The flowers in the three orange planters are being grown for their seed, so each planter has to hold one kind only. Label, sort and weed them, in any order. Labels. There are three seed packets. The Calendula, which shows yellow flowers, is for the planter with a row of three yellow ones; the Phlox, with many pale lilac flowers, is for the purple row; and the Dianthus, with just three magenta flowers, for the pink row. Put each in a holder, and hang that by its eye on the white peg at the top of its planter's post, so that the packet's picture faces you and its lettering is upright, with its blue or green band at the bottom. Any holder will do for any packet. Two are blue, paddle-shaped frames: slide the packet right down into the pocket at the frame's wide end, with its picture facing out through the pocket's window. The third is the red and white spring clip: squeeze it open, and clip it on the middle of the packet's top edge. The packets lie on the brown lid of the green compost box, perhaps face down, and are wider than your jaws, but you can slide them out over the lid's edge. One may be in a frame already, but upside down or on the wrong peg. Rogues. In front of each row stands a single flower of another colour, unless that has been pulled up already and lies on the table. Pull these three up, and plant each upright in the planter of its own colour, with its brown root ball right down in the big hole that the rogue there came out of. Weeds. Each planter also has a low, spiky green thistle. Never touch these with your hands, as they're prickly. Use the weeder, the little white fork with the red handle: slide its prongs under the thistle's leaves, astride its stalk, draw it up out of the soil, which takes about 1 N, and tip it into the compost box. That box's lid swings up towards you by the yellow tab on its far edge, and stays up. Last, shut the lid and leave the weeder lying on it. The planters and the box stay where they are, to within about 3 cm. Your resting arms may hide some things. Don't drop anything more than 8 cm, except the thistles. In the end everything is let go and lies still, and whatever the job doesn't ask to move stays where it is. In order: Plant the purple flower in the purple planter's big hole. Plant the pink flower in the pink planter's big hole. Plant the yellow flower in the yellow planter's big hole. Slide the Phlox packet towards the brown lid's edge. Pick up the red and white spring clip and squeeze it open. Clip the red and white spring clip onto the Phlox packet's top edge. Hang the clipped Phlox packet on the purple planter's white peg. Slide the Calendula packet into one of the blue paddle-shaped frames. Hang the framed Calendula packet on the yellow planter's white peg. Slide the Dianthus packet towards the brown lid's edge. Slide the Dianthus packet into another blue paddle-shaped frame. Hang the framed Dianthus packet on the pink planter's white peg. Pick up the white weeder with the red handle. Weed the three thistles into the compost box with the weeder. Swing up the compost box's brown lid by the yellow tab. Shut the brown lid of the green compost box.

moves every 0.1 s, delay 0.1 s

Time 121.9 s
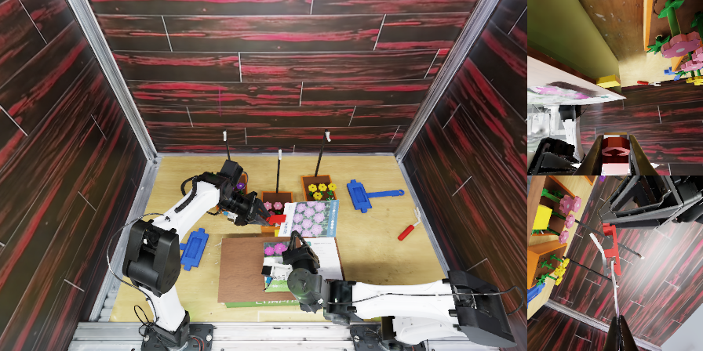C551 R527673334489511599450413504011 L510687350577562487525490596025

R500500500500501501520
L501497500
L501496500
L501496499
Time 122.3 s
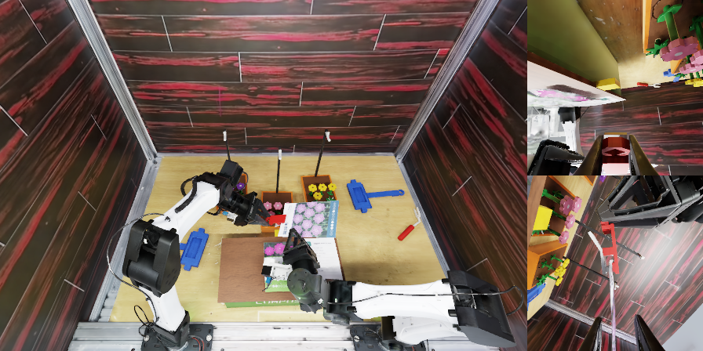C551 R527673334489511599450413504032 L510687350577563487525489596025

L501497499
L501497499
R504500497500502499500 L501497500
R508502494500504498500 L501497500
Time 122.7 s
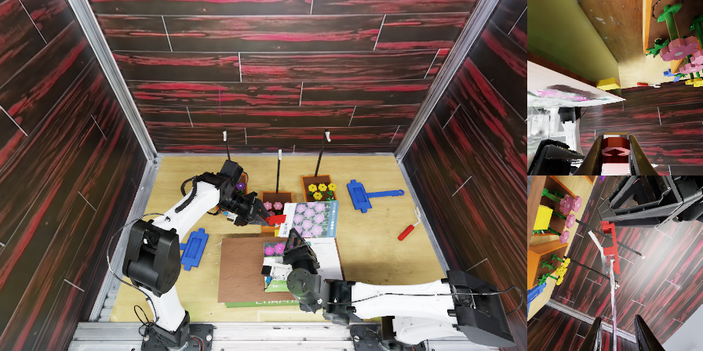C551 R527673334490511599451413505032 L510687350577563487525489596025

R512502485500505497500 L501497500
R515501478500505498500 L500497500
R511497476500503500500 L495499499500500505490
R509493479500501501500 L489501498501501511490
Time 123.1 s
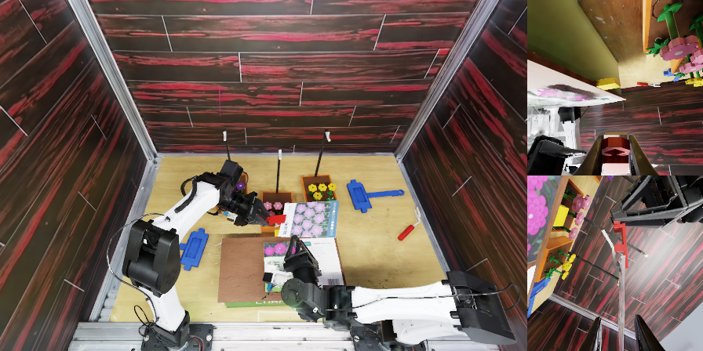C551 R528675329492512599448415506032 L510687350577563487525489596025

R508495484498500503500 L484497502505502518490
R506500486496498504500 L481493505510503522490
R504503489491497508500 L479489509513504524490
R502506490486496511500 L478489510514505525490
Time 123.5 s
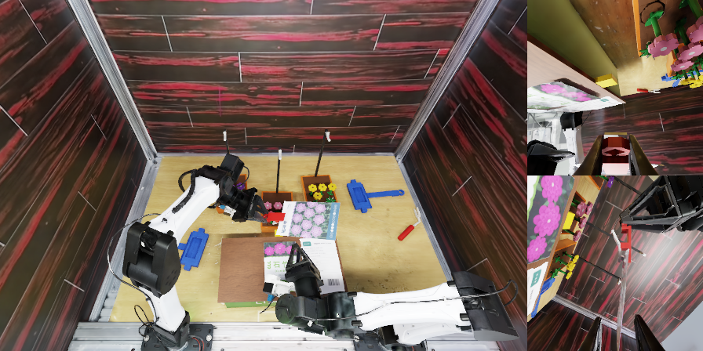C551 R528675322489515598451413508032 L507682352567573492529484594025

R500505493482497515500 L477487512516505525490
R500506494479498517500 L477488514516505524490
R501507495478500518500 L477490515516505524490
R503507497478501518500 L477490518517505523490
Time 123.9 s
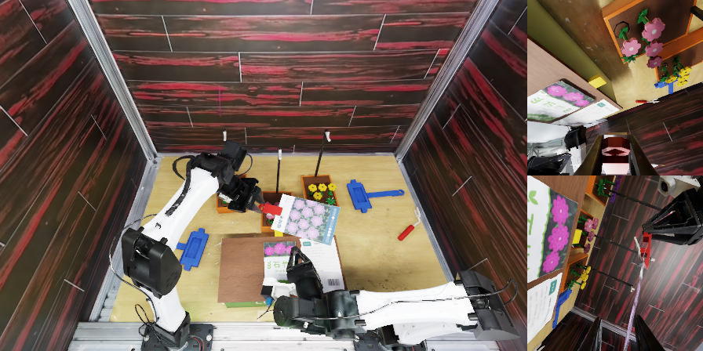C551 R526675320483529594465409521032 L503672355554584505537471588025

R505507498478503519500 L479490520518505523490
R506506499479505519500 L479490522519504522490
R505504498479507519500 L480489524519504522490
R505504497479508519500 L481486526520504521490
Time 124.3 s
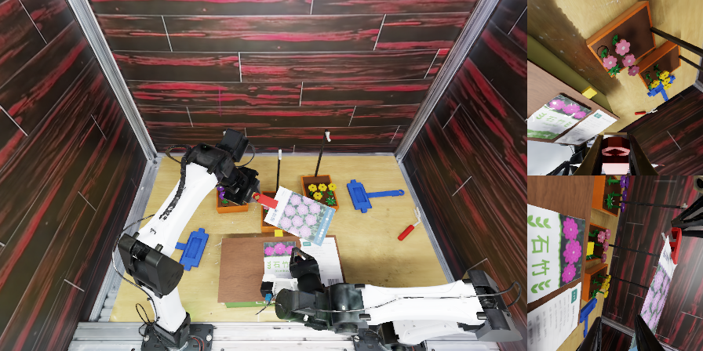C551 R527676320481541589481409537032 L500665359543588519545461580025

R506504498479509519500 L481484527521503521490
R506506498479510518500 L480483526522503521490
R506505498479511518505 L479482526522502522490
R505504497479511518505 L477478526522501522490
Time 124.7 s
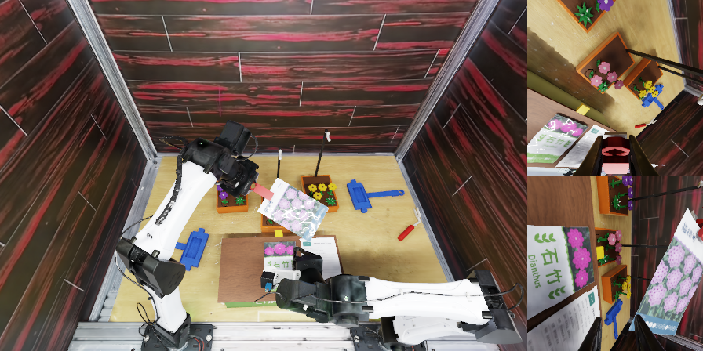C551 R527677320481553583501416554033 L497657364532587536554452569025

R505505496480512517500 L476472526524501522490
R505506496480513516500 L475471525524500522490
R504507496479513516500 L474470524524500523490
R503507497479514516500 L473463523526499522490
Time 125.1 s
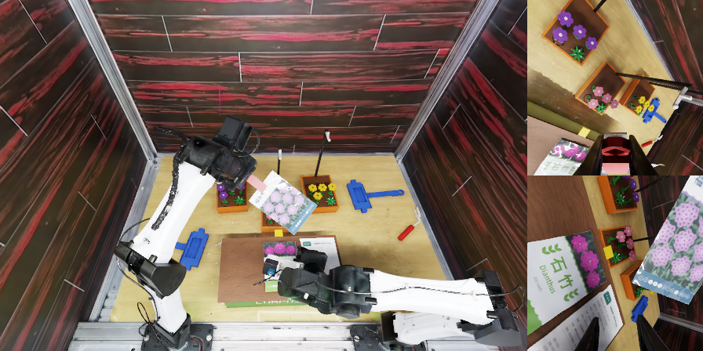C551 R528676320480563575523429566036 L493650368520583552564449557026

R503509497479514515500 L473456523528499521490
R502508496479514514500 L472452522529499520490
R501508496479514514500 L474453522528499520490
R501507495479514514500 L475456523527499521490
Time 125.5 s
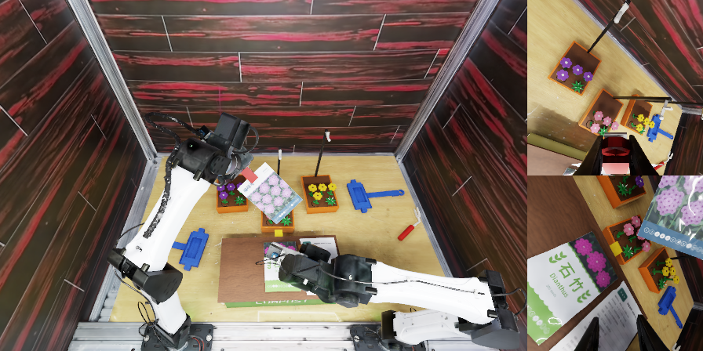C551 R528677320480572566543446572036 L487640372509572569574449544026

R501507495479515514500 L478462523526499522490
R500506494479515514500 L480465524526500523490
R499505494479515514500 L483464524526500522490
R499505494479515514500 L484461525527500522490
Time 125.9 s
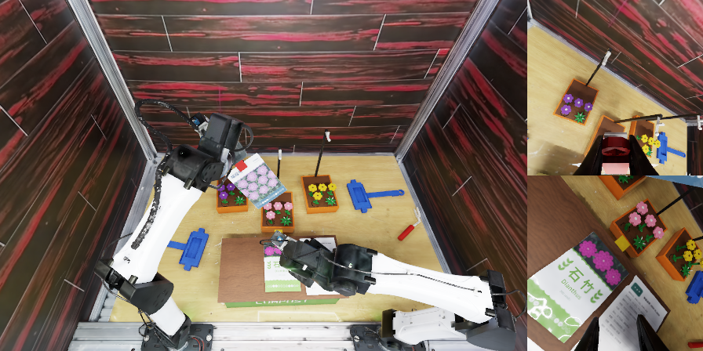C551 R528678321479580556561466571036 L482632375501557582584454531026

R499504494480515514500 L487461526528500521490
R499504493480515514500 L488465527527499520490
R498503493480515514500 L489471528526499519490
R498502493480515514500 L491474528526499518490
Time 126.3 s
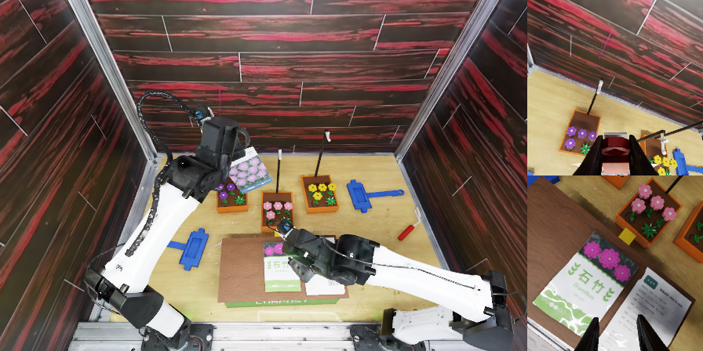C551 R528679320476586545576487564036 L480626380498539592592466517026

R497502494479515514500 L491480528525498517490
R497502493479515514500 L489481527524497516490
R497502493479515514500 L488484526524497514490
R496502493480515514500 L488486524523497513490
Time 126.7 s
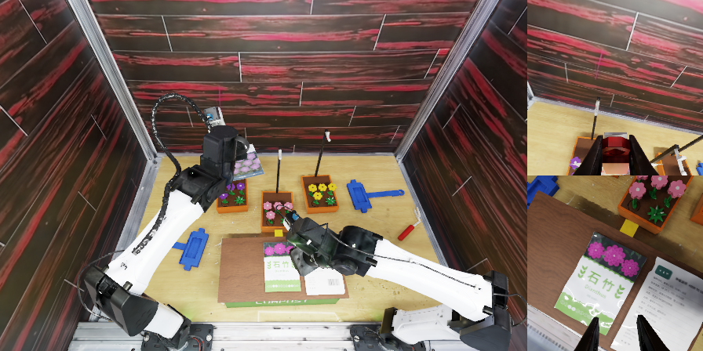C551 R528679320471589535586508550036 L481628387498523597598480507026

R495501494480515514500 L487492521521497512490
R495501494480516515500 L488495519520497511490
R493502496480516515500 L489500518517497508490
R492503497481515516500 L489504518515497506490
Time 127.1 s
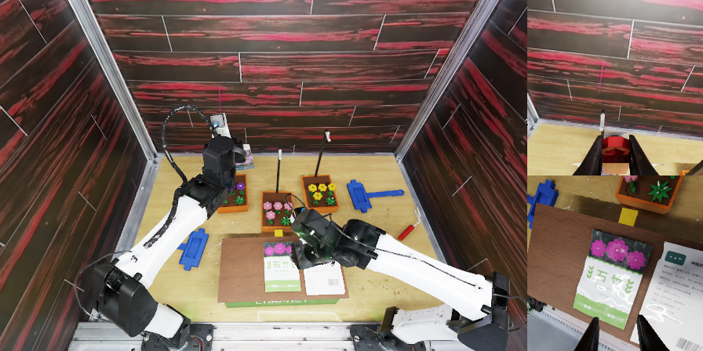C551 R527680320465590525591527532036 L479634392496511599600492505026

R492511499483514515500 L489509519512497504490
R494520501484513514500 L489517522508496502490
R499529499488509509500 L491523521505496501490
R504533499492506505500 L491525519503496500490
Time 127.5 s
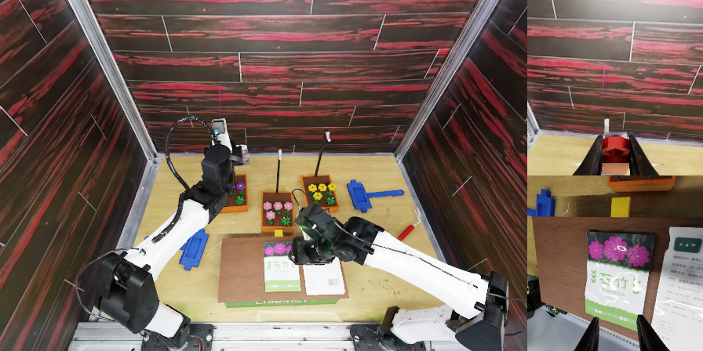C551 R527687321459590516591540509036 L477640397496504600600496505026

R502521498496502504500 L492517514504496500490
R500510499499500504500 L491519512503496500490
R496500501501499505500 L491523511502496500490
R498500500501499505500 L491528511500496501490
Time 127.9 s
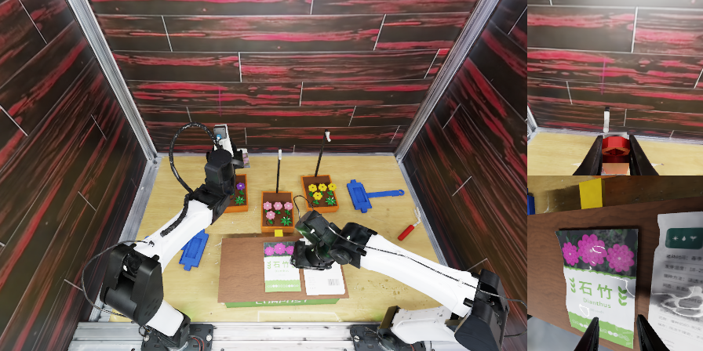C551 R528693321460591514592539505036 L477645399496504600600496505026

R500500499500499504500 L492524511500496501490
R500499498500499503500 L492520510500496500490
R500497498500499503500 L492515508501496500490
R500497498500499503500 L491515508501495500490
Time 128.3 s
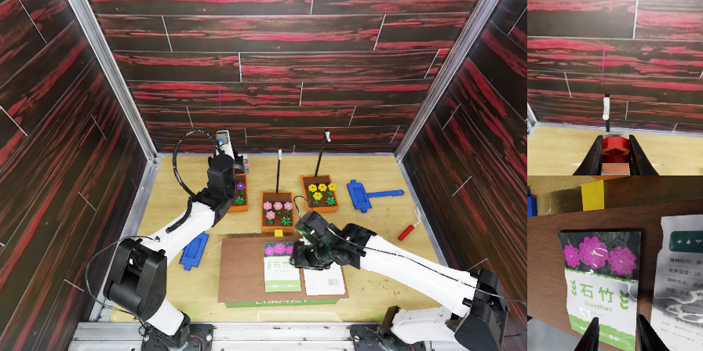C551 R528694321460590515591540505036 L477653400495507600600498505026

R500497498500499503500 L491516508501495500490
R501498498 L491516508501495500490
L490515507501495500490
L490514507501495500490
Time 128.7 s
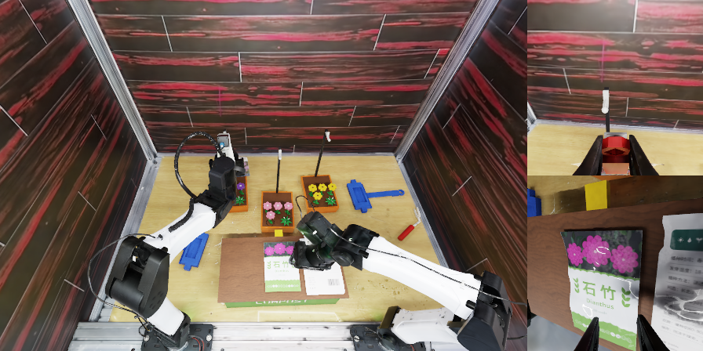C551 R528693320457589515590542505036 L477656400495508600600498505026

L490513507501495500490
L490511507501495500490
L489509507501495500490
L489507507501495500490
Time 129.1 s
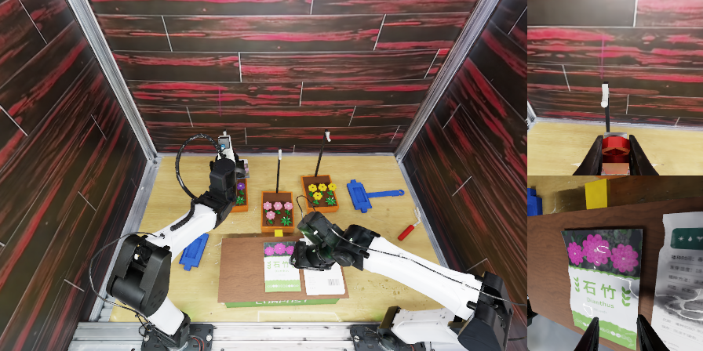C551 R528693320457589514590543505036 L477658400495509599600499505026

L490506507502495500490
L490506506502496500490
L490506506502496500490
L492506505501496500490
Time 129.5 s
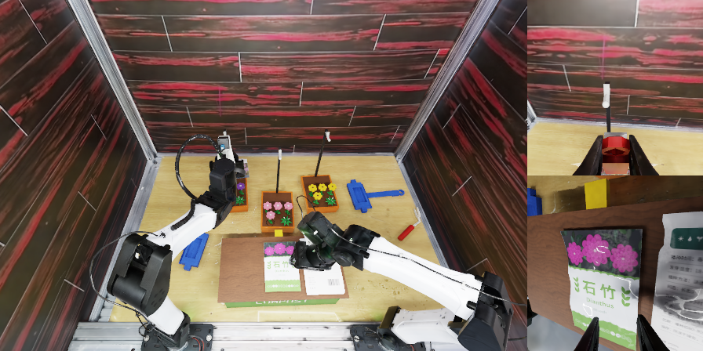C551 R528693320457589514590543505036 L476659401495508599600499506026

L495502503
L498498501
L498497500
L499498500
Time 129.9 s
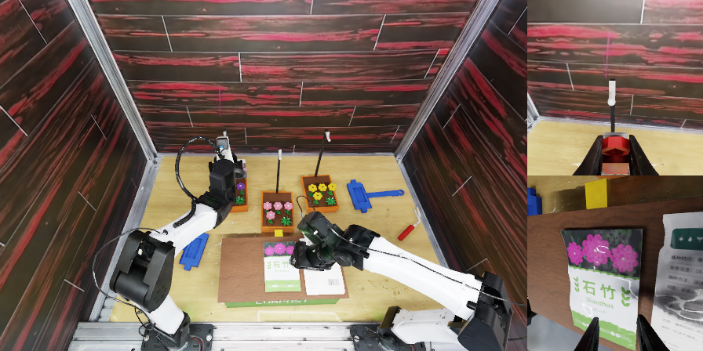C551 R528693320457589514590543505036 L475660402492508599600498508026

hold
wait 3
R499507501498500498500 L501505501496501500490
R499513501496500496500 L501509502493501500490
R498519501495500494500 L500508504491501500490
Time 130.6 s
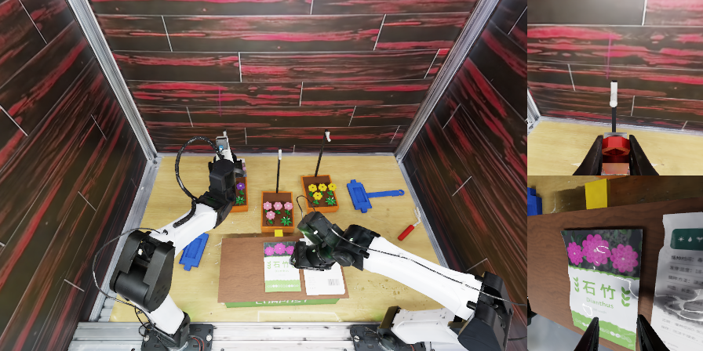C551 R528694320457589514590543505036 L474660402491508599600499509026

R498522501494500493500 L500503507492501500490
R498516501496500495500 L499497509493501499490
R498508500498500498500 L499496510494501499490
R500503500 L500496510493502499490
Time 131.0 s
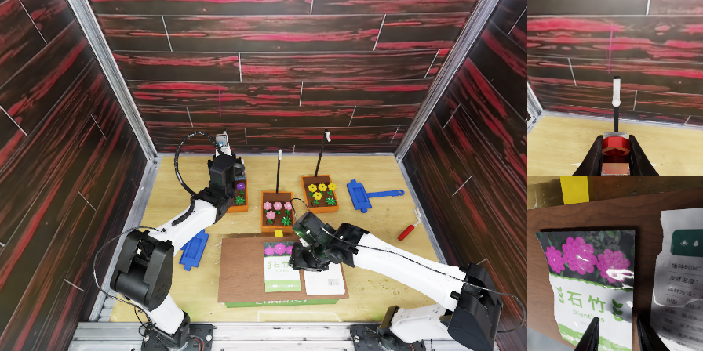C551 R528699321462592510593538503036 L473660404490515598600499510026

R503502501 L500496510493502499490
R505502501499501499500 L501497510493502499490
R506502500 L501499509493502499490
R506501499500502500500 L501500507493502499490
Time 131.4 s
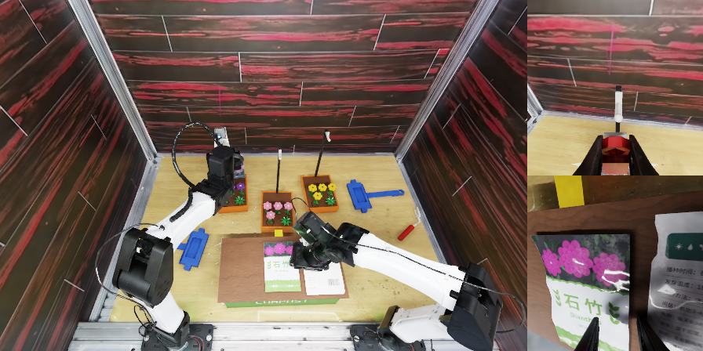C551 R529699321462592511593537503036 L473658407490518598600499510026

R507501498 L501500505495501499490
R509501499 L502498503496501499490
R510501499499503500500 L502496503497501499490
R512501500499504500500 L502496503
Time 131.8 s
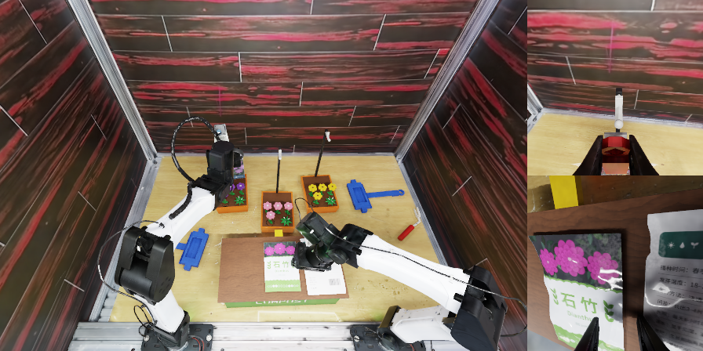C551 R530699321462592511592539502036 L473658408490522597600500510026

R514501499500504500500 L502497502
R514501499500504500500 L501498502
R513501499499504499500 L501499501
R511501500499503499500 L501498502
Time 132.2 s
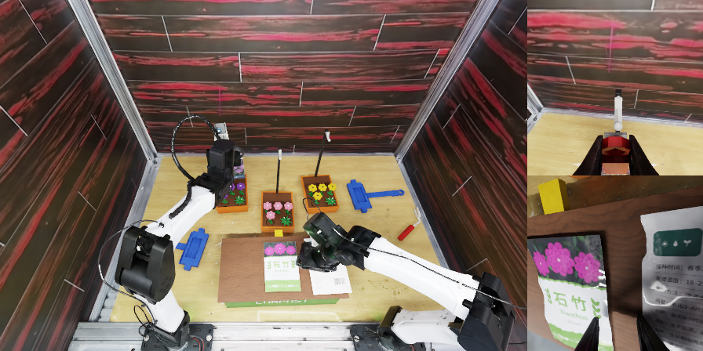C551 R534699321461591513592540499036 L473658408490523597600500510026

R511501500499503499500 L502498502
R512502498499503499500 L502497501
R512502497499503499500 L501498501
R509502497
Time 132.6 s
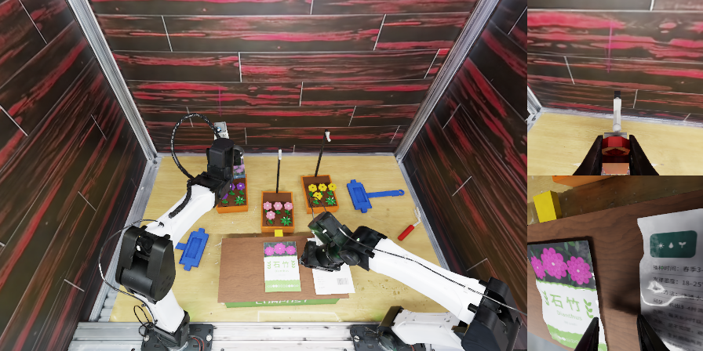C551 R537699322460590516591541496036 L473657409491524597600499509026

R506503498
R504503498
R504503497
R504503497
R504503497
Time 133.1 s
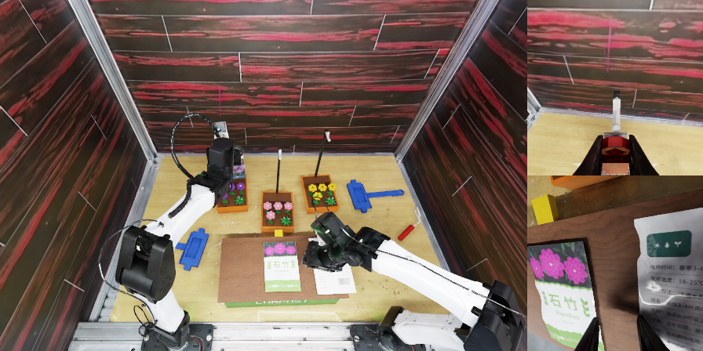C551 R538699322460590516591541495036 L473657409492524597600499509026

R503503497
R503503497
R503502498
R502502498
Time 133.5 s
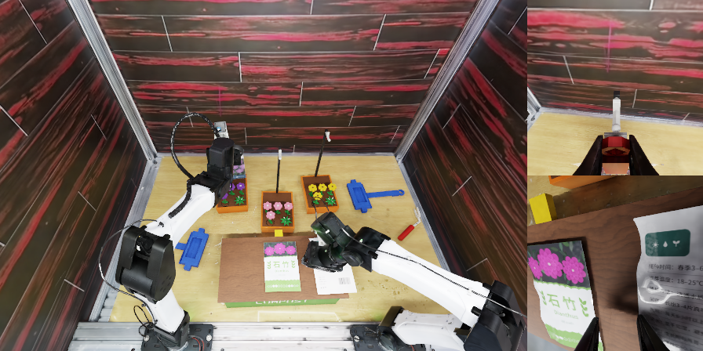C551 R538699322461591516591540495036 L473657409492524597600499509026

R502502498
R502502498
R501501499
R501501499
R501501499
R501501499
R501501499
R501501499
hold
R501501499
R501501499
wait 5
L500500501
L500500502
L499500504
L499499506
L499499507
L500499507501499500490
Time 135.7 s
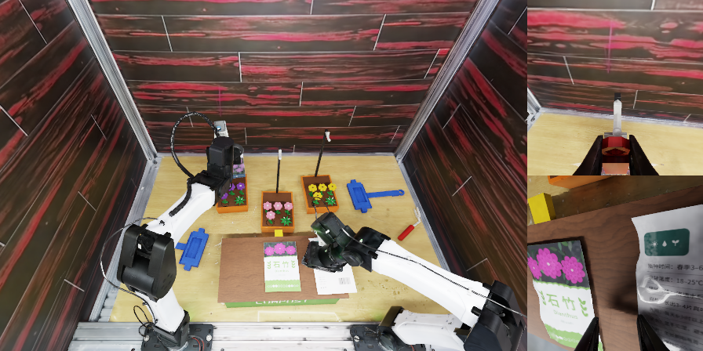C551 R538699322461591516591540495036 L473657410491524597600499509026

L500500507
L500500508
L500499507
L499498507
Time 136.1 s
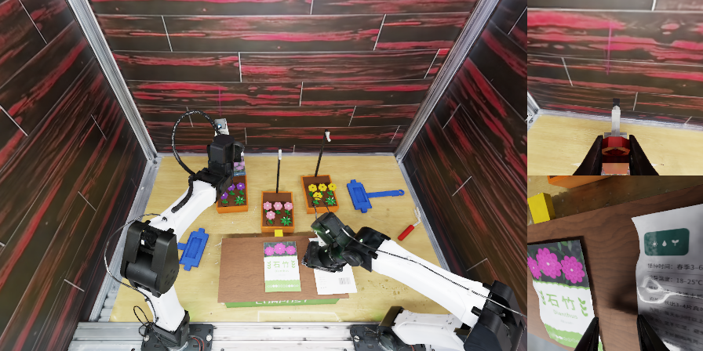C551 R538699322461591515591540495036 L473657413491524597600498510026

L499499507501499500490
L500500506
L500503505
L500505504
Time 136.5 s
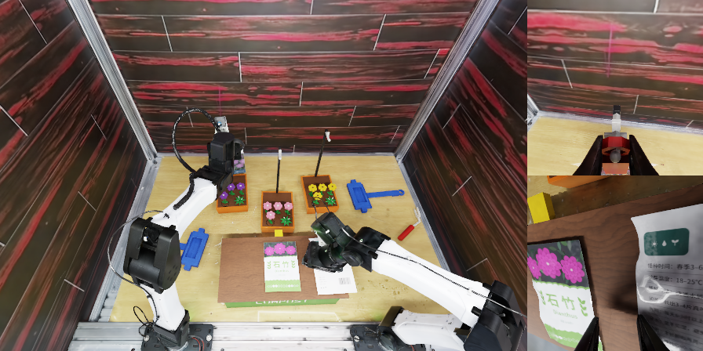C551 R538699322461591515591540494036 L473657415490524597599498510026

L500503503
L500501502
hold
hold
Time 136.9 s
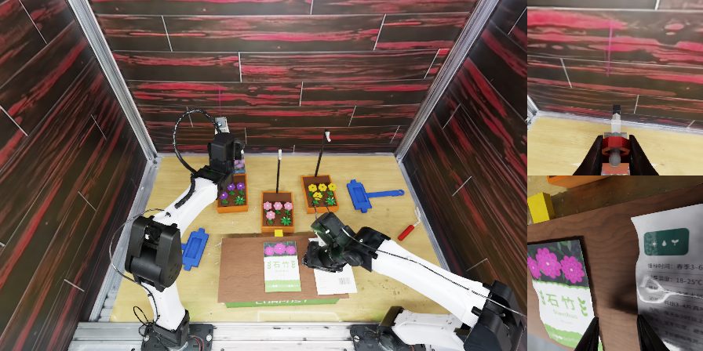C551 R538699322461591515591540494036 L473658416490523597599498510026

hold
hold
hold
hold
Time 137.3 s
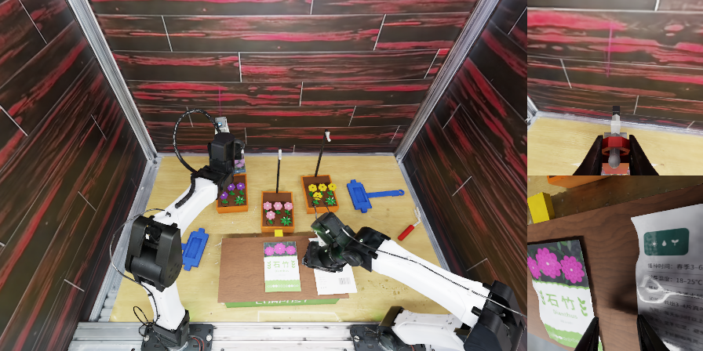C551 R538699322461591515591540494036 L473658416490523597599498510026

hold
hold
hold
R494497500 L500501500499500501521
R488494499 L500501500499500501521
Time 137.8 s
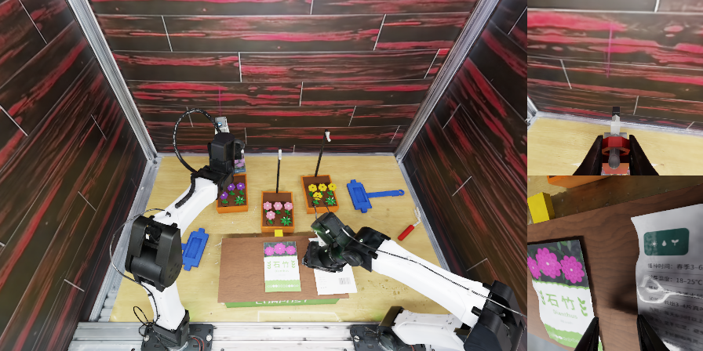C551 R538699322461591515591540494036 L473658416490523597599498510028

R487487500 L500501499499500501515
R486479499 L500501500
R486472502503498505500 L499500495499499500500
R485467506506495507500 L498499489
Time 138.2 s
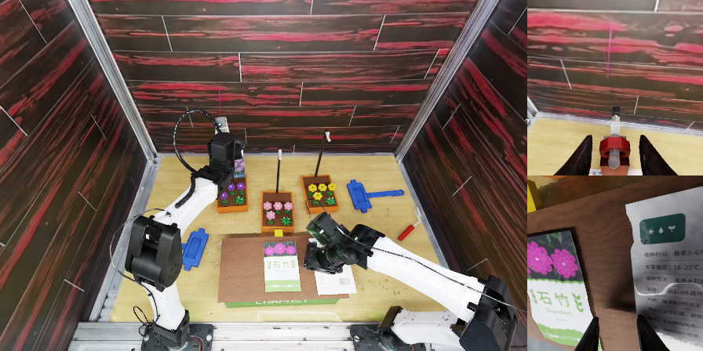C551 R539698320468594512594533492036 L473658416490523597599498510045

R485474508508491511500 L499499479499498500500
R486482508510488513500 L499499469498497500500
R486489507509488513500 L502503460493501501500
R485490507509489513500 L507505456489505501500
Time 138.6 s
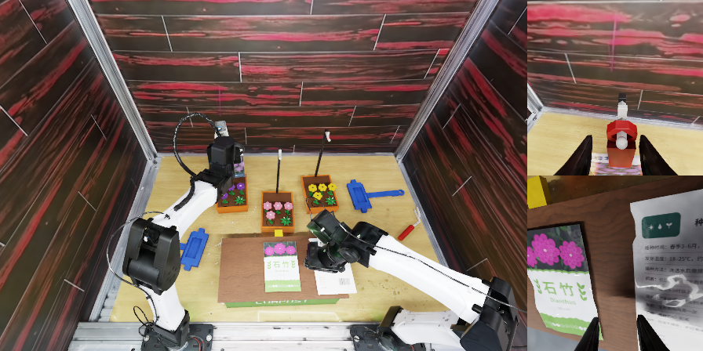C551 R540696319469594511595532497036 L472660412488525596599500512045

R481487510509491513500 L506512457483508501500
R479484511509493513500 L506521459478509502500
R479482512508495514500 L504528460474510502500
R479482512508496513500 L502529460472510502500
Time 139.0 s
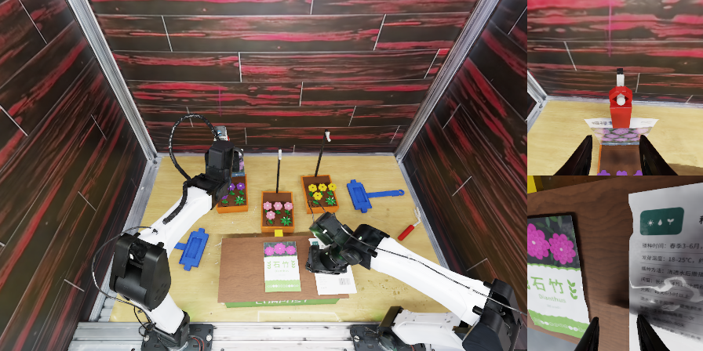C551 R541698318468594509595532502036 L472662402492537593600504507045

R480482511508496513500 L499522460472509500500
R480482511508496513500 L495514460473508499500
R482483510507497512500 L490511461473505499500
R485487510506498509500 L486514461473504499500
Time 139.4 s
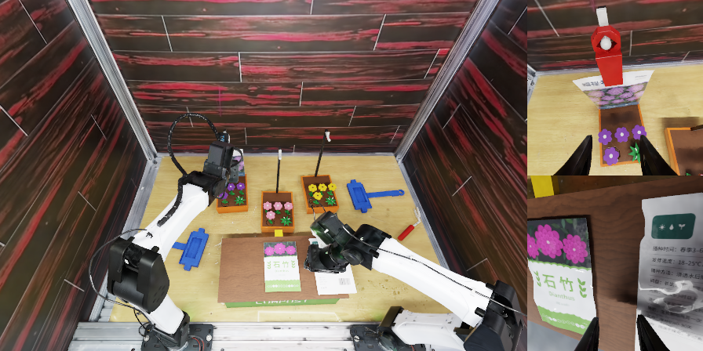C551 R539696319463592511593537505036 L473669393499560580600508496045

R489492508504499506500 L485519461472503500500
R492495506503500504500 L485526462471502501500
R496497504 L485531463469502502500
R498498503 L484534464469502502500
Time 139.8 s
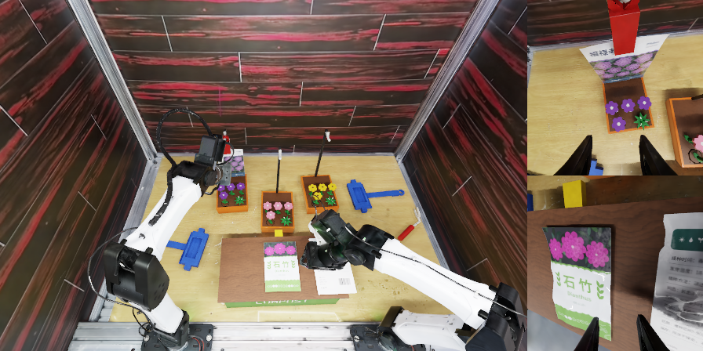C551 R536694320457589514590542508036 L468671386500576565600506493045

L483534464469502502500
L482533464469503503500
L483532466470504503500
L483532466470504503500
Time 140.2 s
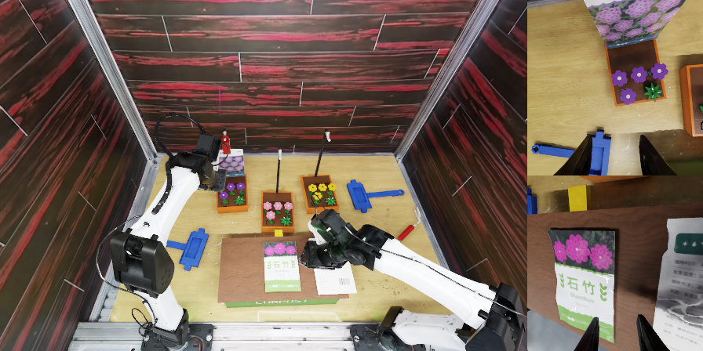C551 R535694321456589514590543508036 L462681380497591541599508490045

L482534466470505502500
L482533467470505502500
L482534467471505501500
L483534468471506500500
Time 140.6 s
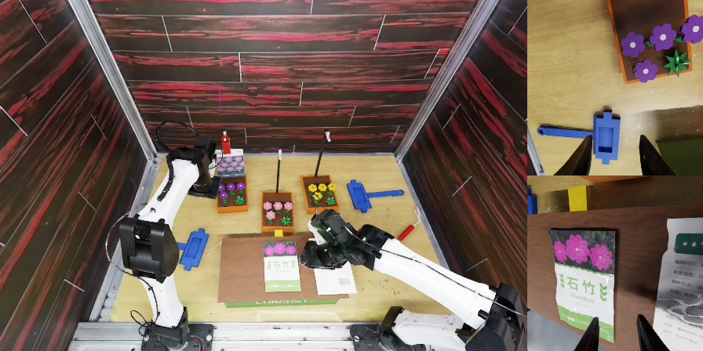C551 R535694321456589514590543508036 L455691375495598517598508484045

L484536470473505499500
L485538474475505499500
L490529477480504499500
L493528478484502499500
